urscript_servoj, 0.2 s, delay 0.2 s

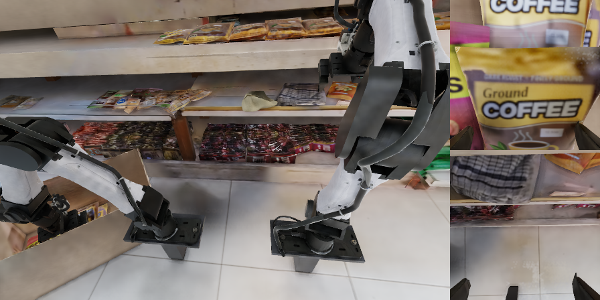R joints -14 78 99 -84 -5 -11, 278 -262 486, 48 -2 -88, -3 -100 1, 92. L joints 94 124 62 -20 10 56, 5 582 91, 16 15 -98, 60 -80 -3, 91. Camera -264 -36 736, 74 14 -66, 12 -99 -7
servoj([-0.2476, 1.3535, 1.7242, -1.4584, -0.0928, -0.1926]) # right
rq_move(0) # right
servoj([1.6320, 2.1651, 1.0841, -0.3523, 0.1729, 0.9731]) # left
rq_move(3) # left

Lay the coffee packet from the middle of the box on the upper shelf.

servoj([1.6339, 2.2513, 1.0809, -0.3047, 0.1750, 0.9678]) # left
rq_move(1) # left
